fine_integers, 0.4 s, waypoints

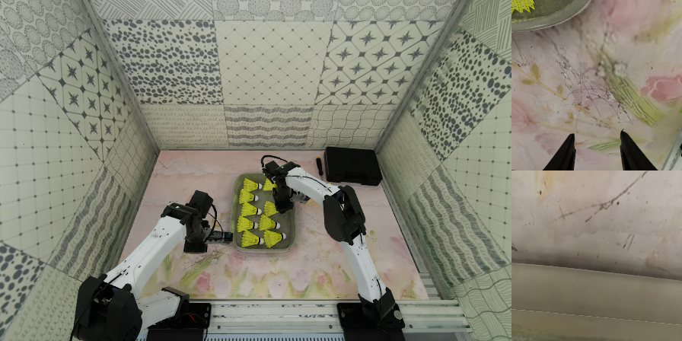R 387 -50 24, 0 -3 -100, -99 -15 0, 31. L 199 248 108, 11 0 -99, -99 1 -11, 41. Camera -106 62 878, 63 0 -77, 0 -100 0
38689,-4979,2395,23679,-20356,347,3056,19948,24777,10800,-21583,21732,-1105,4063

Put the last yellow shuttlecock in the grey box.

39519,-6575,11219,23629,-20816,955,3648,19948,24774,10803,-21593,21723,-1110,4126
